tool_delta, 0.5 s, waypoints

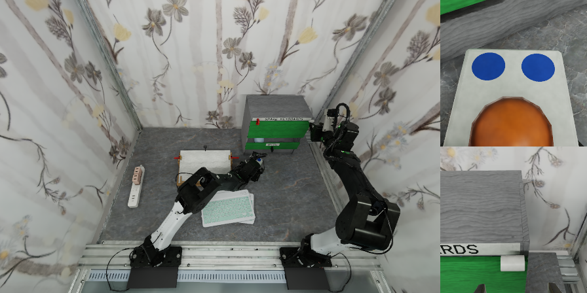R 449 569 589, -3 25 97, 100 0 3, 41. L 191 848 532, 40 56 72, 88 0 -48, 75. Camera 878, 1 78 63, 100 -2 0

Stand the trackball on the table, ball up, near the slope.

R501500500500500500499 L500500500500500500519
